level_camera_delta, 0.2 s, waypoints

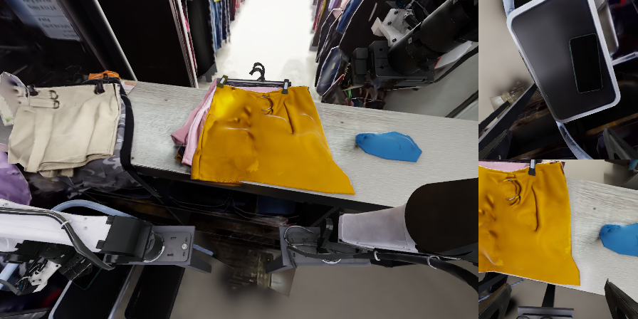R 274 253 355, -2 89 46, 100 1 2, 92. L -542 736 60, -11 98 -17, -82 1 57, 92. Camera 552, 0 84 55, 100 0 0

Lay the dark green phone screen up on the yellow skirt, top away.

L490571497499494501500
